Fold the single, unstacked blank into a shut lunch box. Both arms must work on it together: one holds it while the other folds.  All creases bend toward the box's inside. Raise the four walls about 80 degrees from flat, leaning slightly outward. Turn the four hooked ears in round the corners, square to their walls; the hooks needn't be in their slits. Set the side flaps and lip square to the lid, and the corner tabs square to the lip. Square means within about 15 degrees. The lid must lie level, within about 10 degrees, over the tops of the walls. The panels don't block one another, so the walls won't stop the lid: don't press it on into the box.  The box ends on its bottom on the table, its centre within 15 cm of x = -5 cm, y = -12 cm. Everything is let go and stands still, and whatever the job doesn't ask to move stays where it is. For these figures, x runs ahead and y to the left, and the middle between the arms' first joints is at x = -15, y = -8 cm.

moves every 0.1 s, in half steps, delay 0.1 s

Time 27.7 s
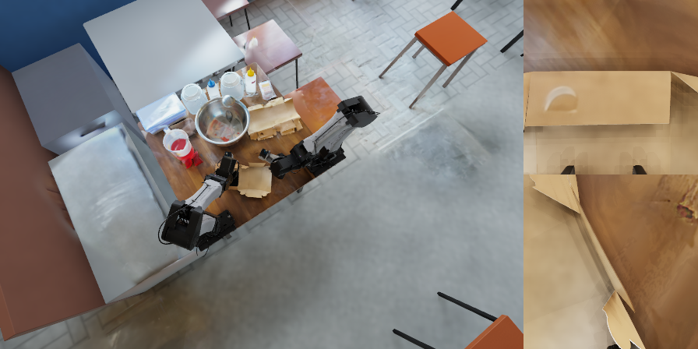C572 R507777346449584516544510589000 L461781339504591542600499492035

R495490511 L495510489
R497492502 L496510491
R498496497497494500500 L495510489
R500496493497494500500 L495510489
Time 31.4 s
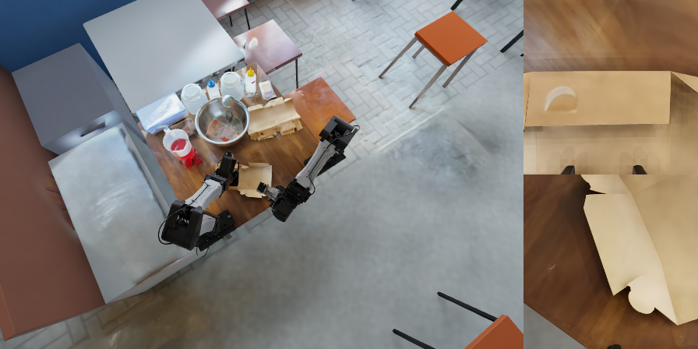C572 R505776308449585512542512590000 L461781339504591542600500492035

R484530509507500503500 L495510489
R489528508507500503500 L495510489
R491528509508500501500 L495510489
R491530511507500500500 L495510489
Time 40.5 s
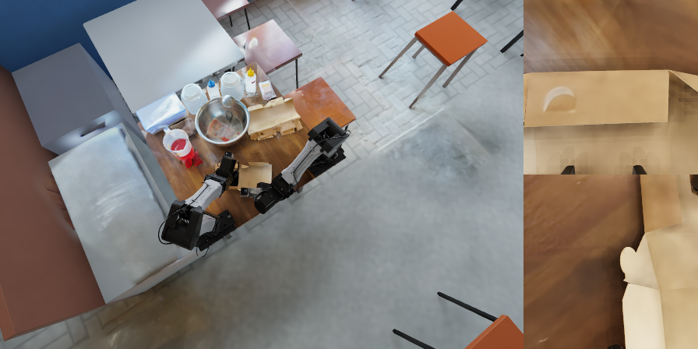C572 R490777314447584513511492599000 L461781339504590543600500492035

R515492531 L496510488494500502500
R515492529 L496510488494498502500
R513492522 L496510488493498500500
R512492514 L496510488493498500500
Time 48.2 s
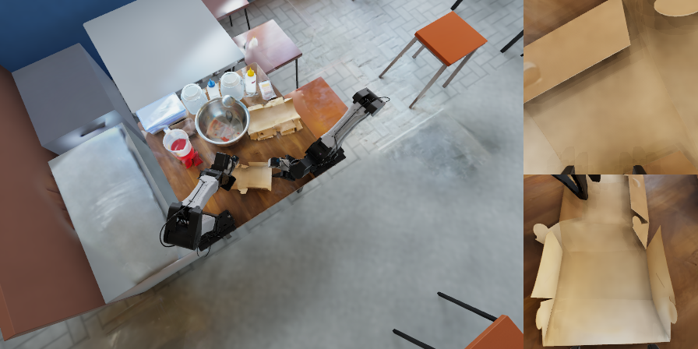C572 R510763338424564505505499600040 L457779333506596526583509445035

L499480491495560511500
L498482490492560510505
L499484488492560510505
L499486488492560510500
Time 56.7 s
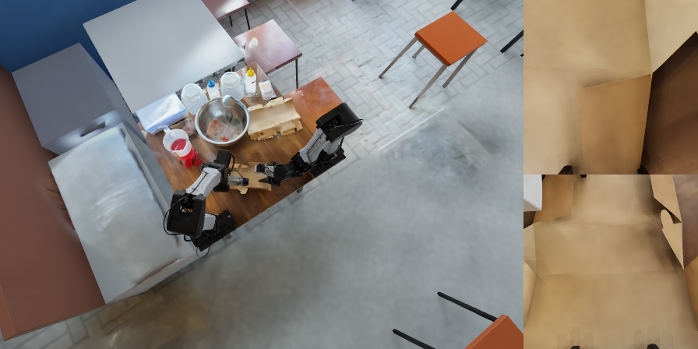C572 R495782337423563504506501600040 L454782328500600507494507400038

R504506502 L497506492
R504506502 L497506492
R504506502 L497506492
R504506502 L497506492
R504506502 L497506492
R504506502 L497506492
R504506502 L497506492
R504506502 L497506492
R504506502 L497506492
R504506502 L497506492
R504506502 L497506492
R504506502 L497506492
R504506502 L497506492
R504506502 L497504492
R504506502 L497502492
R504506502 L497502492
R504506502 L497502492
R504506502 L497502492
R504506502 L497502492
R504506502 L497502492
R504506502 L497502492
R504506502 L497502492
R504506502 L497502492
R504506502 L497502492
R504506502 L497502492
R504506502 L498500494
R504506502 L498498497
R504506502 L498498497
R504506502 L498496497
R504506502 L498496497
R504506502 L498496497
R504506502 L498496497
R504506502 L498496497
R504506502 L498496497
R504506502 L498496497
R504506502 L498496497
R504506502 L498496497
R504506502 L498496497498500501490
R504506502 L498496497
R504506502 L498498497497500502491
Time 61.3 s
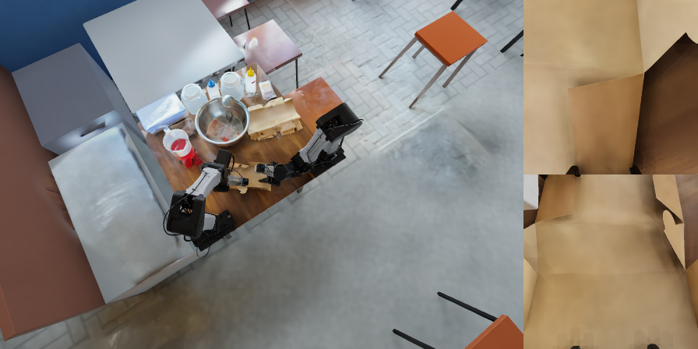C572 R495782337423563504506501600041 L454782328499600507494507400030

R504506502
R504506502
R504506502
R504506502
R504506502
R504506502
R504506502
R504506502
R504506502 L500498500
R504506502 L500498503503498500500
R504506502 L499498506506498501500
R504506502 L500496507510500500500
R504506502 L500496510516500499500
R504506502 L501494512520500498500
R504506502 L502492513525498497500
R504506502 L502490513529498497500
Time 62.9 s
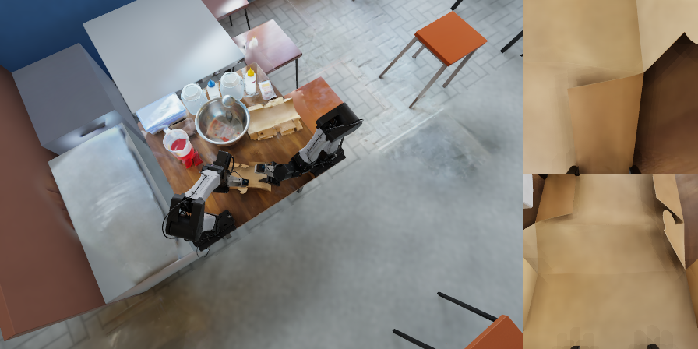C572 R495782337423563504506501600041 L454782328500599512494512401030

R504506502 L500490514532498497500
R504506502 L499488513533498499500
R504506502 L499488513532498497500
R504506502 L500488510532498497500
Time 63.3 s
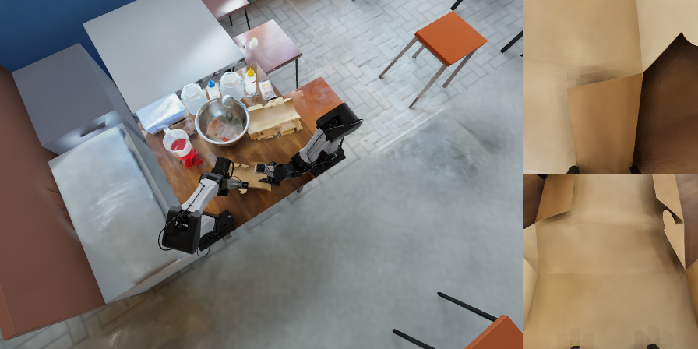C572 R495782337423563504506501600041 L454781328501597524494524403030

R504506502 L500488510532498497500
R504506502 L500490507530498498500
R504506502 L499492506526498499500
R504506502 L500494503523498498500
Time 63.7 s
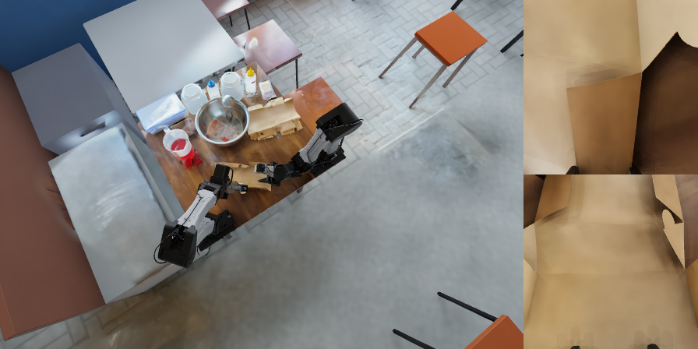C572 R495782337423563504506501600041 L454781328502593537494537407030

R504506502 L498494501519498499500
R504506502 L500496500516498499500
R504506502 L499496498512500499500
R504506502 L499498498509500499500
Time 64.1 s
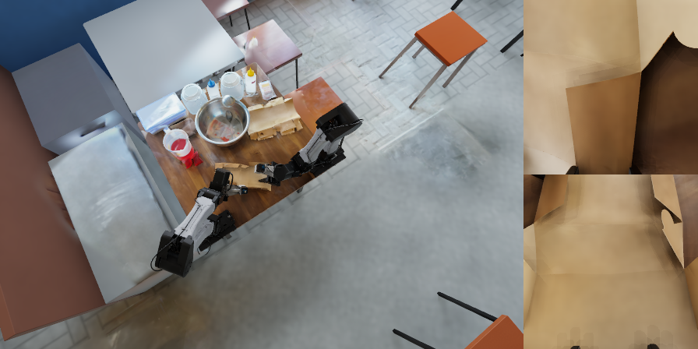C572 R495782337423563504506501600041 L454780327502589545494545411030

R504506502 L499498498506500498500
R504506502
R504506502
R504506502
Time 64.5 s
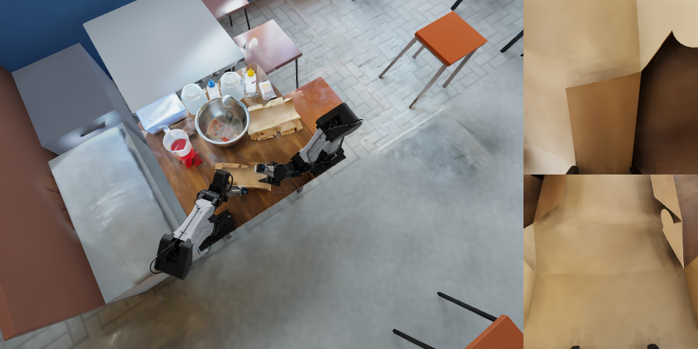C572 R495782337423563504506501600041 L454780327503588547494547412030

R504506502
R504506502
R504506502
R504506502
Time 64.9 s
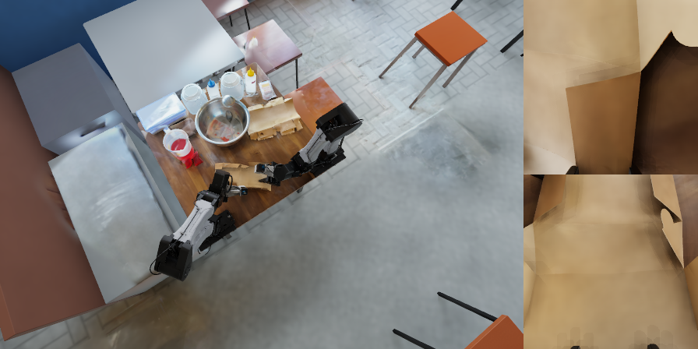C572 R495782337423563504506501600041 L454780327503588547494548412030

R504506502
R504506502
R504506502 L500500503500500500510
R504506502 L501498504500500500510
R504506502 L502492506500500500508
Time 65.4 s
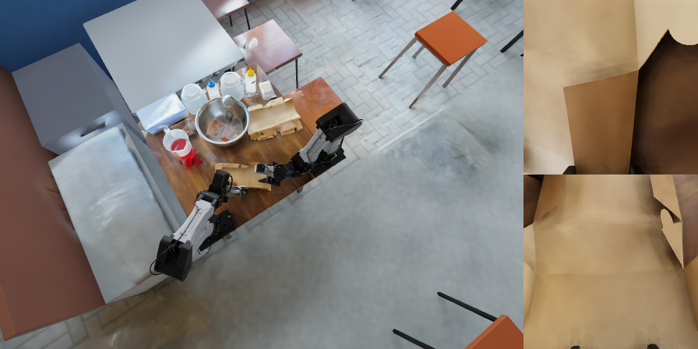C572 R495782337423563504506501600041 L453780327503588547494547412039

R504506502 L505486507
R504506502 L504474499
R504506502 L504462492
R504506502 L503448490
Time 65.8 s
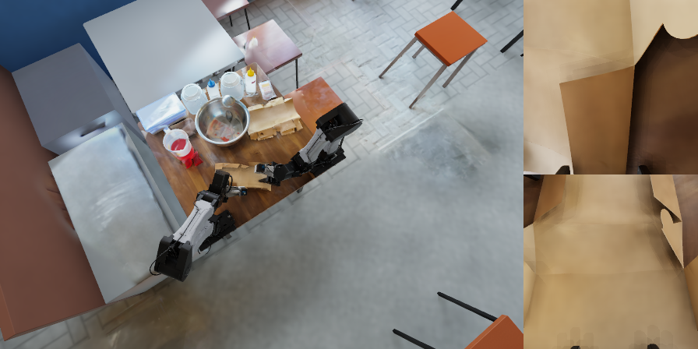C572 R495782337423563504506501600041 L453780326502589546494546412041

R504506502 L505434497
R504506502 L500446517504500492493
R504506502 L494464536504500488493
R504506502 L485482562505502482484
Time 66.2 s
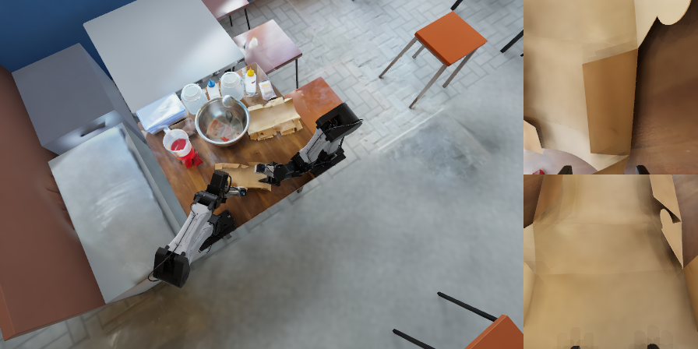C572 R495782337423563504506501600041 L452773325502588547494547412037

R504506502 L488484584508508477488
R504506502 L504474583517514479494
R504506502 L511470592524518478488
R504506502 L511472590527518479488
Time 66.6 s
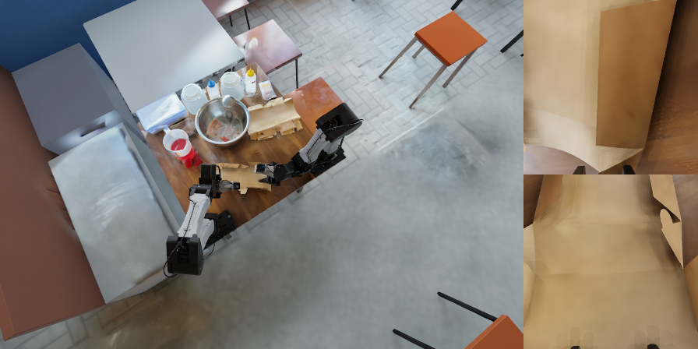C572 R495782337423563504506501600041 L447777329505592540500540408020

R504506502 L504474590524512478494
R504506502 L505482580522512480488
R504506502 L508484570523512481488
R504506502 L507482566525510483500
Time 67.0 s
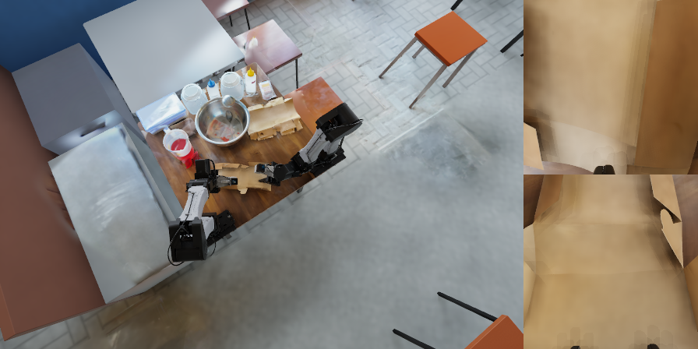C572 R495782337423563504506501600041 L446780336514590541500541409000

R504506502 L507480556522508487500
R504506502 L509482548520508486500
R504506502 L509486540518506487500
R504506502 L507488534515506490500
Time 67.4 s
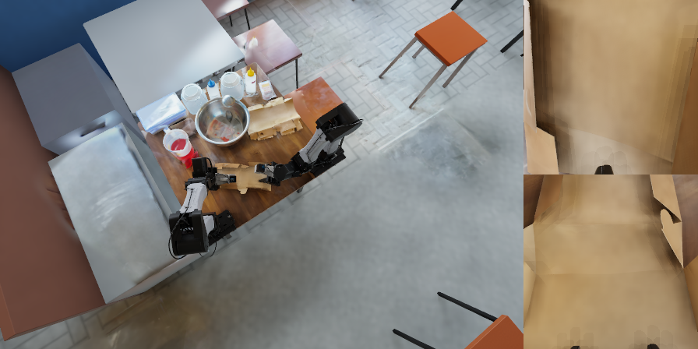C572 R495782337423563504506501600041 L446780340519588544500545411000

R504506502 L507490531514504492500
R504506502 L508494529513504494500
R504506502 L507496527511502495500
R504506502 L506498523510502493500
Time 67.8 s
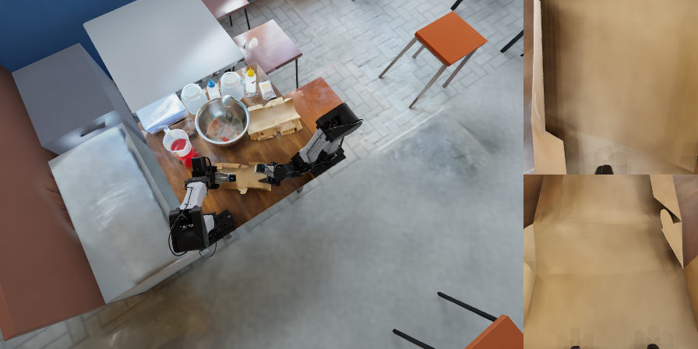C572 R495782337423563504506501600041 L446781341520587546500547412000

R504506502 L508494521510502493500
R504506502 L508494519508504494500
R504506502 L507494517508502494500
R504506502 L506494515507502495500
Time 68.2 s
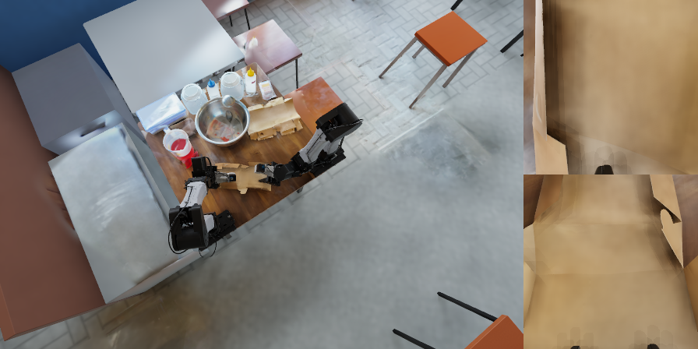C572 R495782337423563504506501600041 L446781342520586547500548412000

R504506502 L506494515507502495500
R504506502 L506494515507502495500
R504506502 L506494513507502495500
R504506502 L504494509505502497500
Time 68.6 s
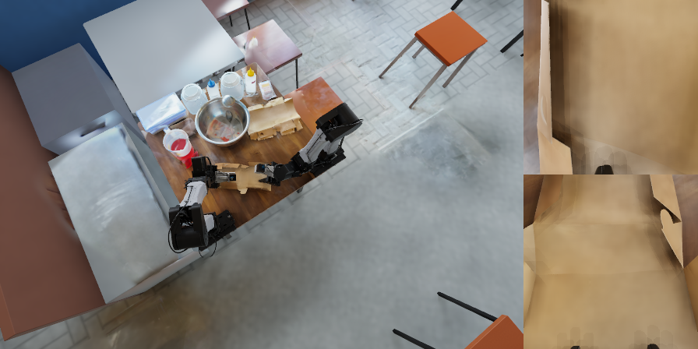C572 R495782337423563504506501600041 L446781343521585548500549413000

R504506502 L502494506
R504506502 L501496504
R504506502
R504506502
